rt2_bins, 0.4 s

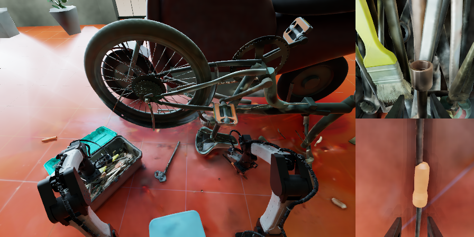R 317 -323 21, -3 1 -100, 50 -86 -2, 31. L 289 461 72, -1 0 -100, -73 -68 1, 32. Camera -79 33 887, 69 -1 -72, -4 -100 -2

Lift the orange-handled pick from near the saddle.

0 127 128 122 128 129 128 174 128 128 128 128 128 128 169
